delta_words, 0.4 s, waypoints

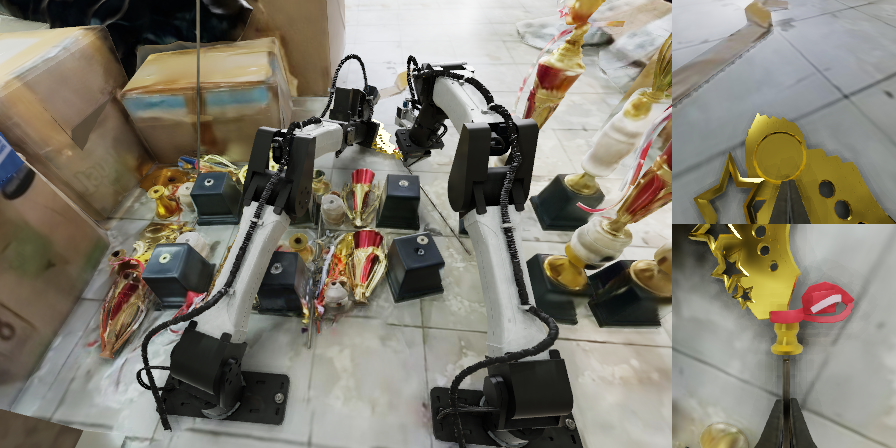R 160 524 620, -19 96 19, 95 13 28, 5. L 76 529 769, 47 50 73, 84 1 -54, 0. Camera 550, -3 78 63, 100 4 0

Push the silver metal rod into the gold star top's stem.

R left 5 down 2 away 13 tipaway 2 close 5 L left 1 down 16 near 1 tipnear 1
